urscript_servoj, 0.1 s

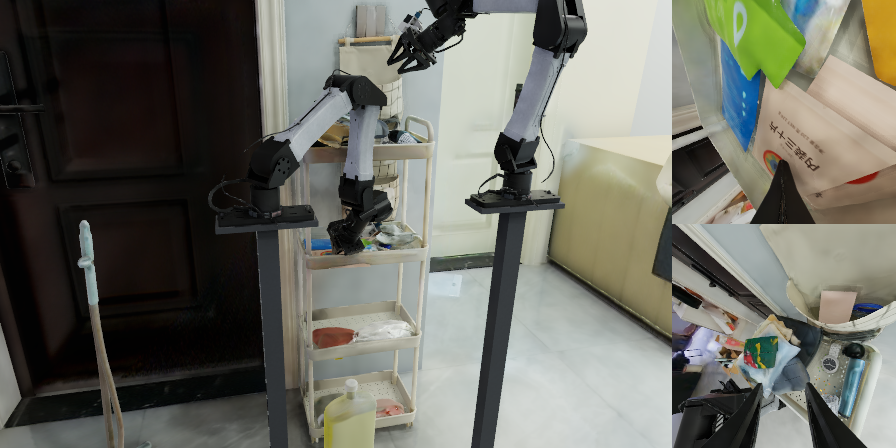R joints 22 74 77 -44 -24 19, 309 -91 527, 49 64 -59, 40 -77 -50, 46. L joints -57 149 53 16 -38 13, 256 84 28, 58 22 -78, -72 -30 -63, 0. Camera -979 349 574, 92 -20 -34, -21 -98 0
servoj([0.3906, 1.2858, 1.3463, -0.7675, -0.4176, 0.3269]) # right
rq_move(132) # right
servoj([-0.9989, 2.6061, 0.9202, 0.2705, -0.6573, 0.2284]) # left
rq_move(255) # left

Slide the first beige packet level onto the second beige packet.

rq_move(131) # right
servoj([-1.0103, 2.5888, 0.9166, 0.2041, -0.6119, 0.2077]) # left
